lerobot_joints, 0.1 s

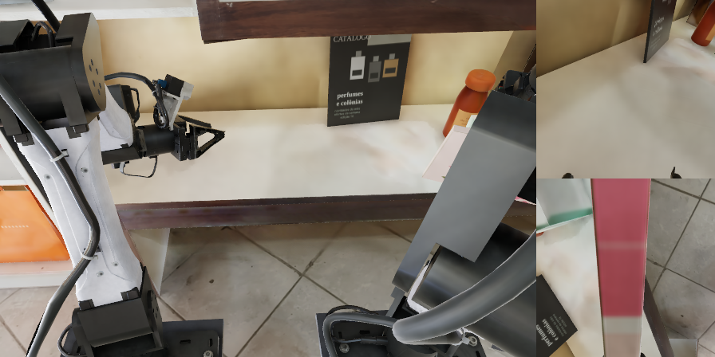R joints -40 62 67 -73 -7 74, 188 -310 216, 37 -14 -92, -84 36 -40, 11. L joints 11 115 48 26 68 21, 413 104 76, 47 -85 -24, -80 -52 29, 52. Camera -176 14 550, 69 -3 -72, -5 -100 -1
{"right_j1.pos": -40.1, "right_j2.pos": 62.1, "right_j3.pos": 66.5, "right_j4.pos": -72.6, "right_j5.pos": -7.0, "right_j6.pos": 74.5, "right_grip.pos": 12, "left_j1.pos": 11.5, "left_j2.pos": 114.9, "left_j3.pos": 48.1, "left_j4.pos": 26.4, "left_j5.pos": 68.0, "left_j6.pos": 20.8, "left_grip.pos": 57}

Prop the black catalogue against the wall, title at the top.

{"right_j1.pos": -40.1, "right_j2.pos": 62.1, "right_j3.pos": 66.5, "right_j4.pos": -72.6, "right_j5.pos": -7.0, "right_j6.pos": 74.5, "right_grip.pos": 0, "left_j1.pos": 16.0, "left_j2.pos": 102.7, "left_j3.pos": 39.9, "left_j4.pos": 19.8, "left_j5.pos": 62.6, "left_j6.pos": 28.8, "left_grip.pos": 58}
